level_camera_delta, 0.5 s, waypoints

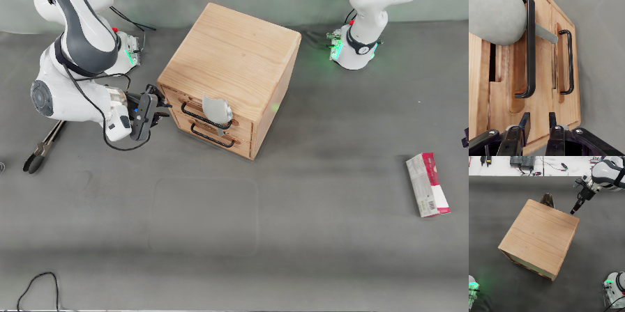R -232 750 425, 47 80 37, -36 56 -75, 27. Camera 1043, -3 94 34, 100 3 0

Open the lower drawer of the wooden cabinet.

R528575467503503493499
